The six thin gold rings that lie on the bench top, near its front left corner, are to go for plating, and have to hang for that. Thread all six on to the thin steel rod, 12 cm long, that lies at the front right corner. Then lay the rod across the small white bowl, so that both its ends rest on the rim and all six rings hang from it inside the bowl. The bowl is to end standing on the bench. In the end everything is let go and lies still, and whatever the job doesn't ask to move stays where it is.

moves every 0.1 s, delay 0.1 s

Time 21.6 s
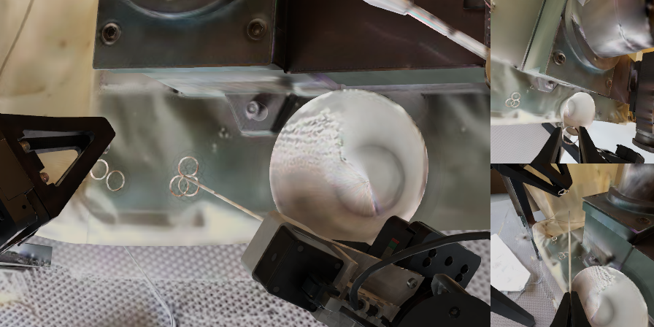C565 R444649267421532552554499584002 L418634282548572550575437519018

L530481481491505488500
L522489487493505493500
L512498498498503498500
L506502506503501502500
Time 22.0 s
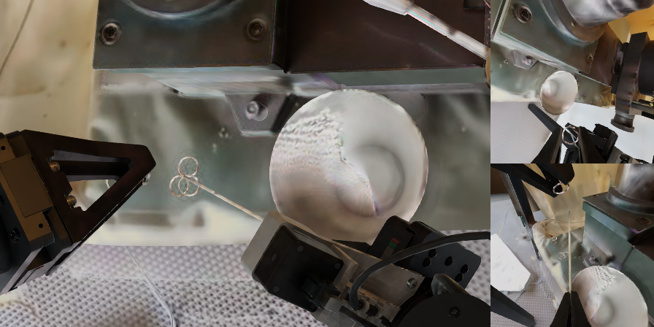C565 R444649267421532552554499584002 L426632277556572541570433523018

L504499507505501501500
L503496507505500501500
L503495506505500500500
L503494505504501499500
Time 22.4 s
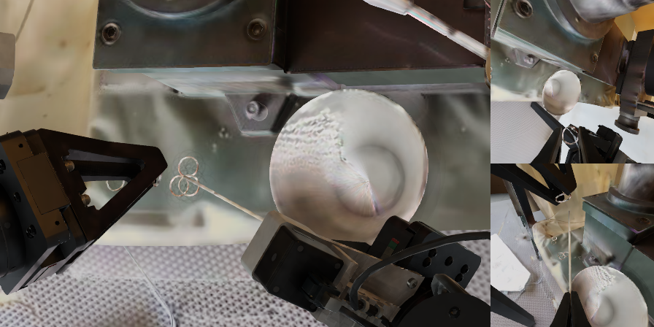C565 R444649267421532552554499584002 L426634277554574540572435524018

L503494505504501499500
L503494505504501499500
L503494505504501498500
L503494505504501498500
L503494505504501499500
L504494505504501499500
L503494505504501498500
L503494505504501498500
L503494505504501499500
L505494506504501498500
L507495508504502498500
L508495508504502498500
L509495507504502498500
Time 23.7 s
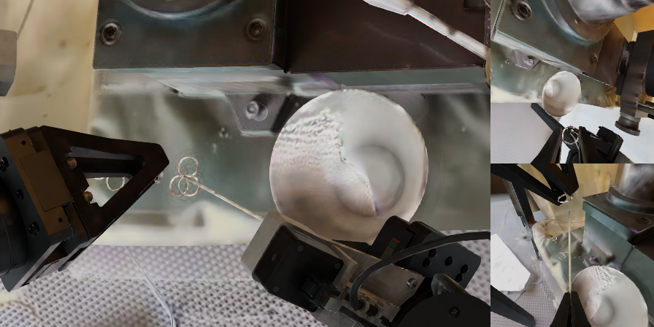C565 R444649267421532552554499584002 L427634278554574540572435524018

L506496502503502499500
L504499498500502500500
L502499498
L502499498
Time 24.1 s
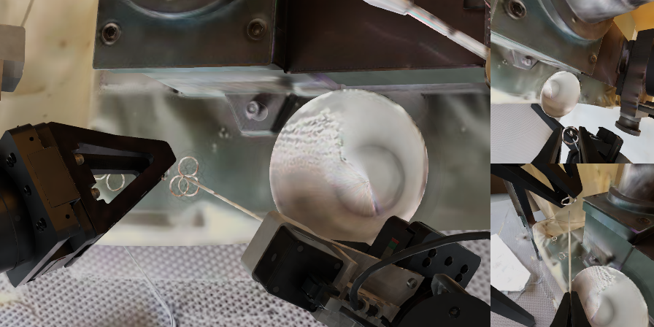C565 R444649267421532552554500584002 L428634278554574539572435523018

L502499498
L502499498
L502499498
L502499498
L502499498
L502499498
L501499499
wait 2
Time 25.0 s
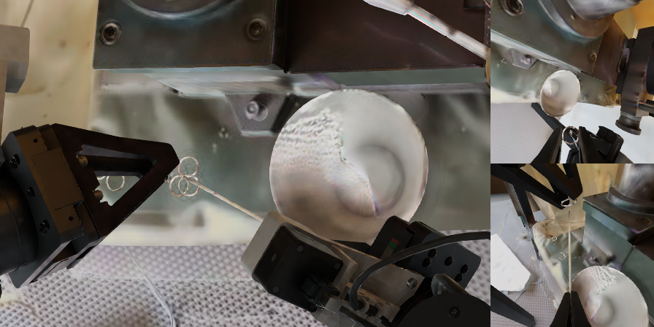C565 R444649267421532552554500584002 L428634278555574539573435522018

hold
L501500499
L502501499500501500500
L504503498499502501500
L506505497498503501500
L509508495496504502500
L510510494496505502500
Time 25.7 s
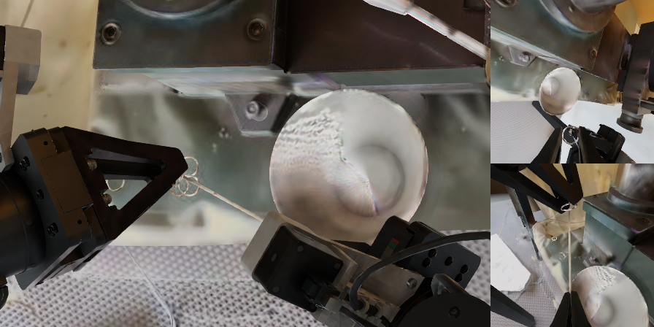C565 R444649267421532552554500584002 L430635277555575536573436522018

L512512493495506502500
L514513492495507503500
L514514491494507503500
L513513491495507503500
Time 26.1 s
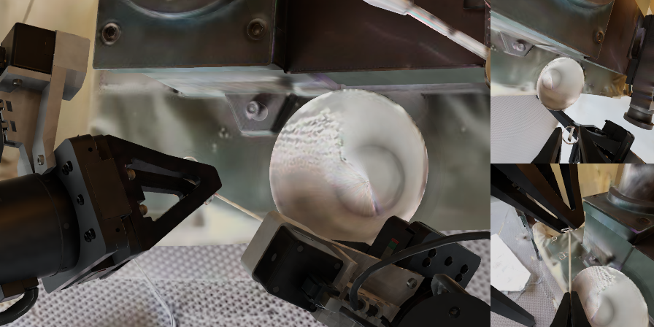C565 R444649267421532552554500584002 L434639274555579528577439520018

L508508495497504502500
L504503497
hold
hold
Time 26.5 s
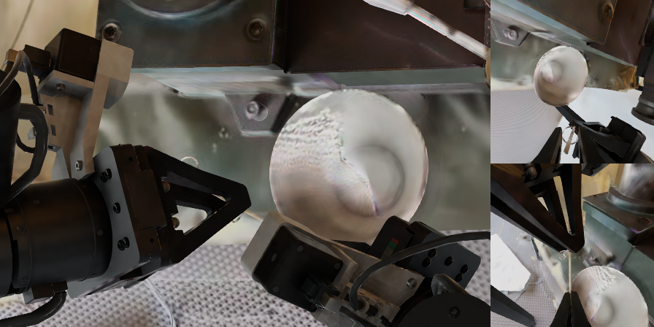C565 R444649267421532552554500584002 L436642272555581522579441519018

hold
L500499500500500500514
L500500500500500500511
L499500500500500500505
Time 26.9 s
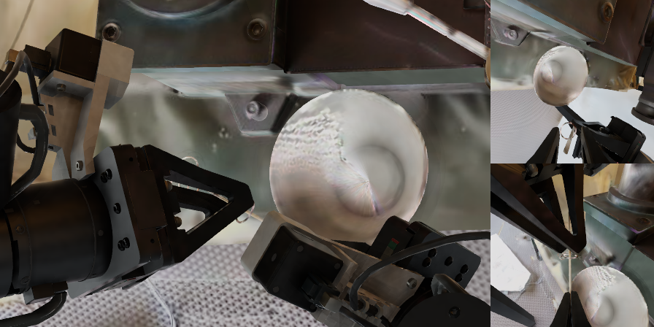C565 R444649267421532552554500584002 L436642272555581522579441519026

L499499500
L496496503502498499500
L492492506503496498500
L485485511506493497500
L480479513509490496500
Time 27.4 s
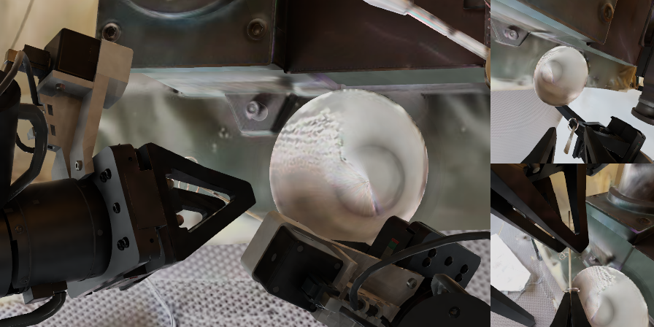C565 R444649267421532552554500584002 L436642273555580523579441519029

L475473515511488495500
L473471514512487495500
L460485528521486507500
L449498541530485520500
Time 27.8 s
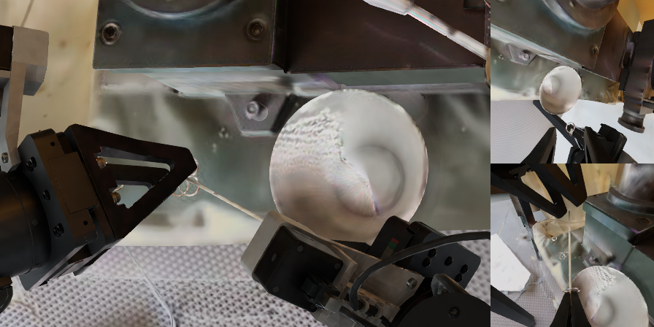C565 R444649267421532552554500584002 L428635277554575538573436522029

L438510544532483528500
L432511544532481531500
L432508541532481531500
L435506538532482532500
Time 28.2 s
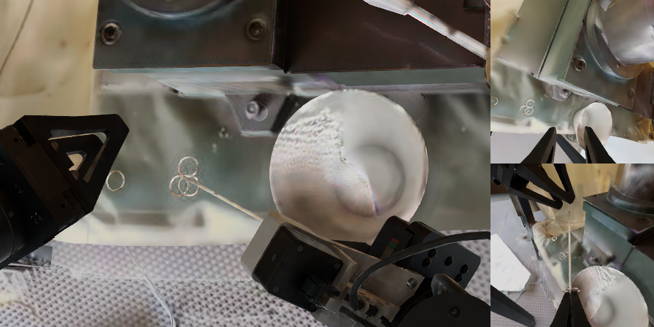C565 R444649267421532552554500584002 L411642285528575560584450523029

L447516530526488532500
L456524523520492532500
L468533512510497529500
L477541504502500526500
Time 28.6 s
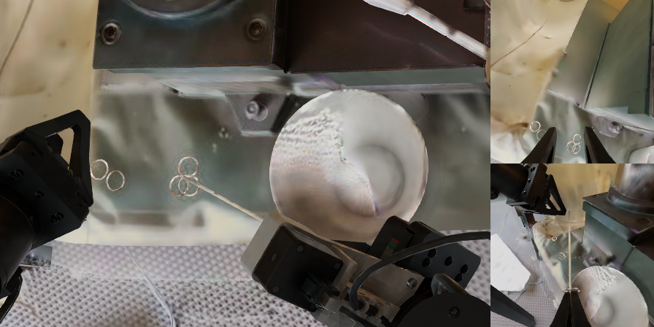C565 R444649267421532552554500584002 L397655288499570572593474526029

L486538500496502519500
L492531500493502514500
L495520502495502509500
L496514503497501507500
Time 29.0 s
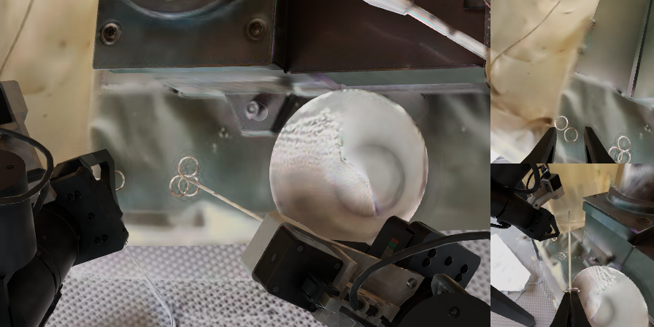C565 R444649267421532552554500584002 L392672284487578561596496526029

L501505505499501502500
L505499505500501498500
L505494507502500497500
L505493508502500497500
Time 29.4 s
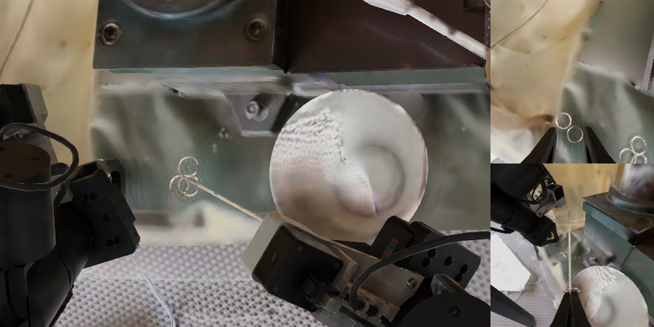C565 R444649267421532552554500584002 L392676283485581557597500526029

L504493508503500498500
L504493508503500498500
L504493507503500498500
L504493507502500498500
L504493507502500498500
L503493507503500498500
L503493507502500498500
L503494507502500498500
L503494507502500498500
L503493507502500498500
L503493507502500498500
L505492510505501498500
L507490513507501498500
L508489514507502498500
L509489514507502498500
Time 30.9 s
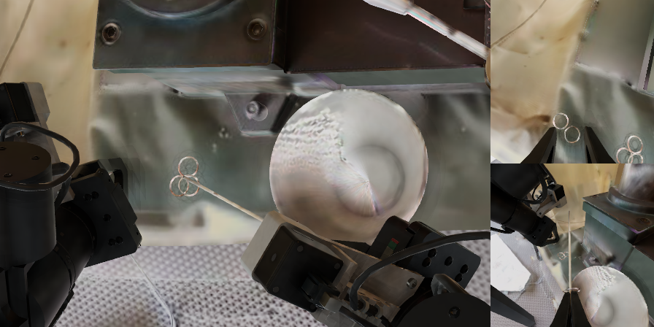C565 R444649267421532552554500584002 L393675284486581558597499525029

L505494509504501499500
L502497504501501500500
L501497504
L501496505
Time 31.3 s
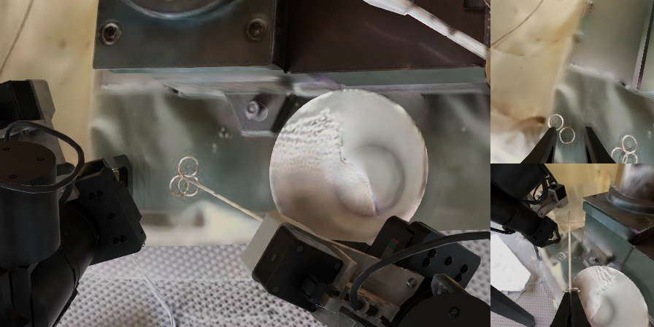C565 R444649267421532552554500584002 L394675284487580558597498524029

L501496505
L501496505
L501496505
L501496505
L501496505
L501496505
L501496504
L501496504
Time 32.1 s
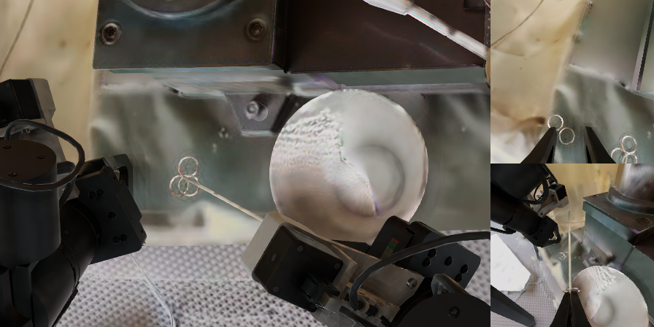C565 R444649267421532552554500584002 L394675285487580558597498524029

L501496504
L501496504
L501497503
L501497503
L501497503
L501497503
L501497503
L500497503
L500498502
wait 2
L499505498498500501500
L499511495495500502500
L498513494494500502500
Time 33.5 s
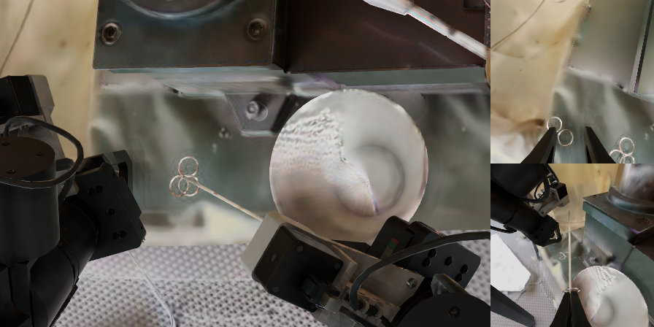C565 R444649267421532552554500584002 L394675285487580558597499524029

L498511494495500502500
L498509493495500502500
L497510490494500502500
L496511487493500502495
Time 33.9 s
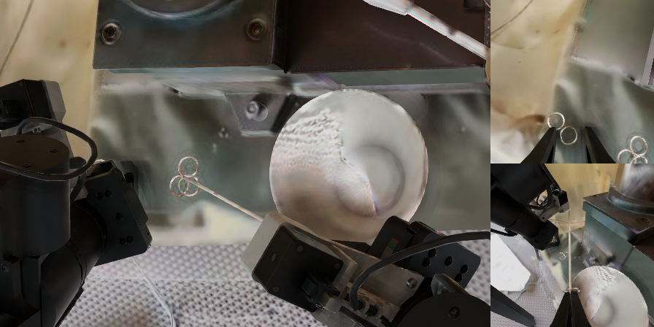C565 R444649267421532552554500584002 L394678284486583554597501524029

L494514482491500503495
L494514482491500503495
L494514482491500503495
L494514482491500503495
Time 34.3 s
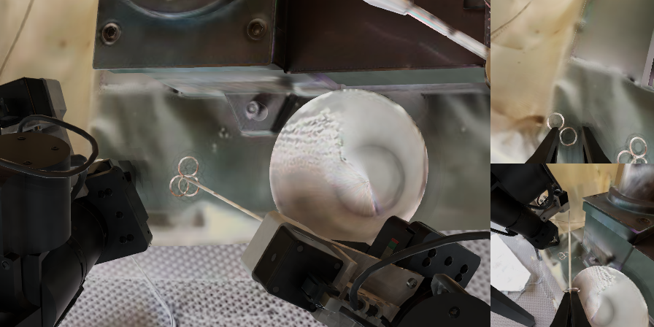C565 R444649267421532552554500584002 L394678284486583554597502524023

L495514482491500503495
L498503493498500500495
L502490505505500498495
L504483507509501497495
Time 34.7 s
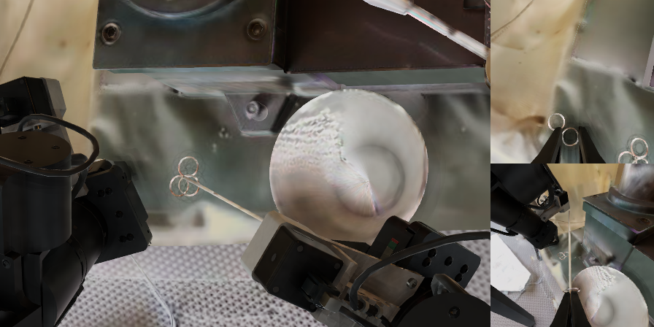C565 R444649267421532552554500584002 L394678284485583554597502524017

L505477510511501496495
L525475492501500477495
L545477473489500460509
L555452470483499451500
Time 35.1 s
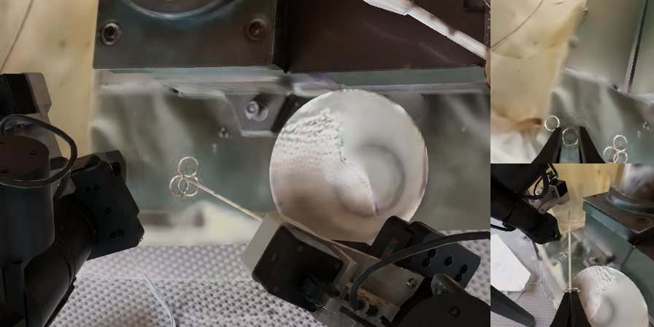C565 R444649267421532552554500584002 L397672285493581559597491523017

L557430472479499450500
L556410480481501453500
L557403482483504456500
L551425474486508464500
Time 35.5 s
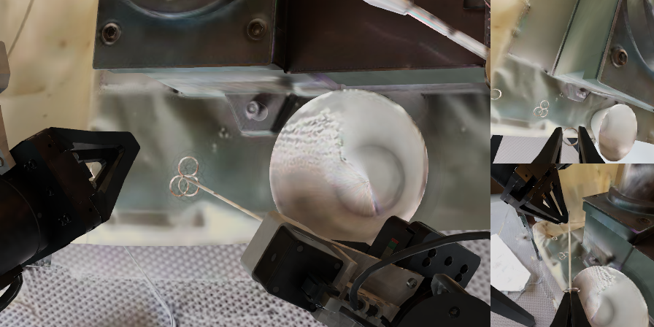C565 R444649267421532552554500584002 L413647284532579552584451523017

L543445469490510471500
L532480469489509482500
L525495474490509489500
L515502490496505496500
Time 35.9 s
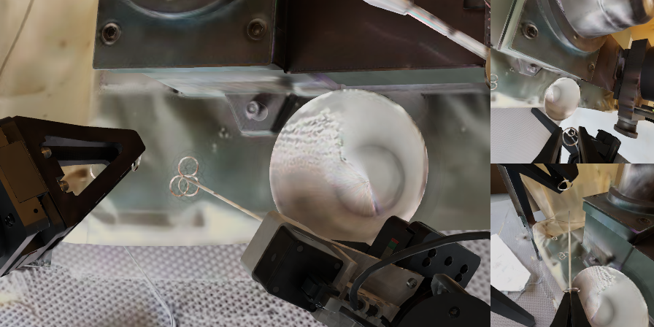C565 R444649267421532552554500584002 L425632279554573542572434522017

L506507502501501500500
L503506505
L501504505
L501503504
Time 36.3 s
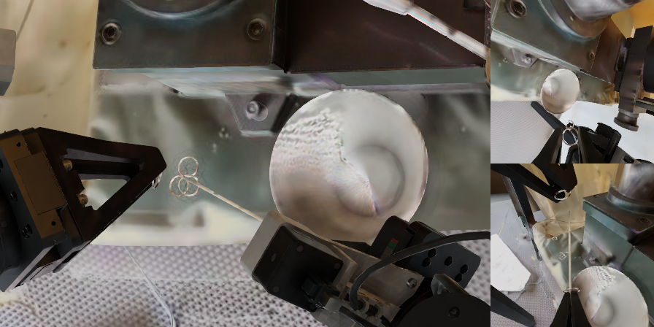C565 R444649267421532552554500584002 L427633277555574539572434522017

L501502504
L502502504
L502502503
L502502503
L502502503
L502502504
L502502503
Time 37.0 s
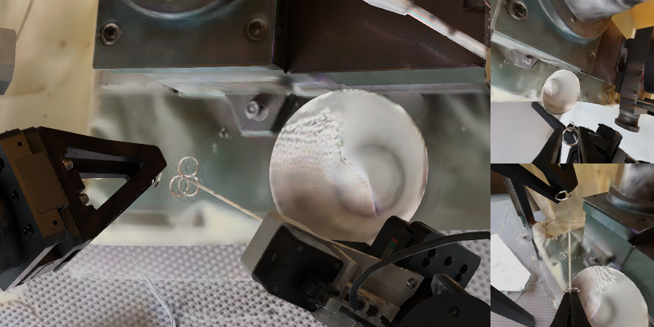C565 R444649267421532552554500584002 L427633277555574539572434522017

L501501503
L501500503
L501500503
L501500502
